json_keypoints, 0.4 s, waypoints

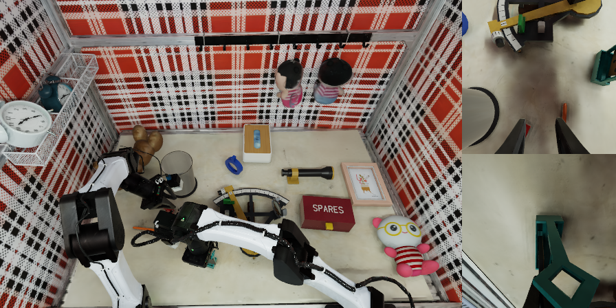R 163 141 69, -1 -6 -100, 95 -31 1, 4. L 324 248 123, -1 -64 -77, -100 1 1, 29. Camera -124 52 898, 64 0 -77, -1 -100 -1
{"right": {"points": [164.8, 148.3, 188.6, 152.1, 144.6, 68.8, 174.6, 137.2, 69.0]}, "left": {"points": [325.6, 324.9, 214.8, 299.6, 248.2, 122.9, 348.5, 247.7, 122.5]}}

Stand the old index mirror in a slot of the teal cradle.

{"right": {"points": [166.8, 156.1, 182.5, 155.6, 153.9, 62.6, 174.5, 147.4, 62.7]}, "left": {"points": [325.3, 325.1, 215.6, 299.5, 248.0, 123.9, 349.2, 247.8, 123.6]}}
